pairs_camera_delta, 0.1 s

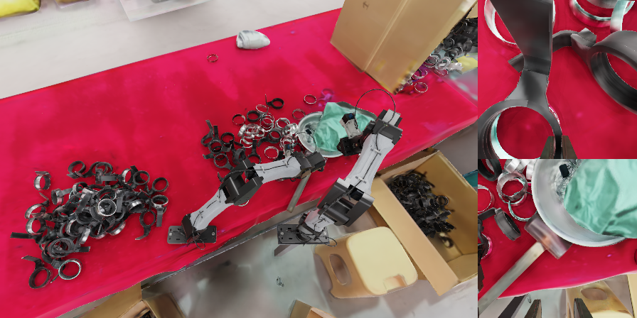R 403 -47 869, -12 5 99, 97 -22 13, 27. L 223 49 1032, -5 1 100, 99 -15 5, 7. Camera 978, 0 -48 -88

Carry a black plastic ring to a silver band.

R: position x=+0 y=+0 z=+0 rotation rx=+0.0 ry=+0.1 rz=+0.0 grip=-1 | L: position x=-5 y=+13 z=+14 rotation rx=-1.1 ry=-1.0 rz=+1.1 grip=-7
